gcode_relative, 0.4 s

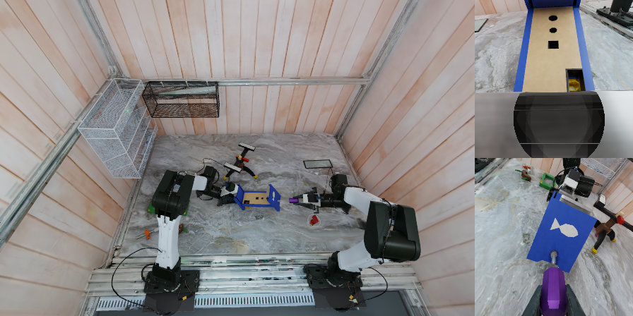R 266 -195 111, 20 91 -36, 92 -5 39, 22. L 323 48 21, -18 -91 -37, -98 21 -3, 20. Camera -117 59 880, 63 -1 -78, -2 -100 0

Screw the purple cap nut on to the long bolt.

T1 G91 G1 X0.0 Y0.0 Z0.0 A0.0 B0.0 C0.0 S8.9
T2 G91 G1 X0.3 Y0.4 Z0.3 A-0.1 B0.1 C0.1 S6.4
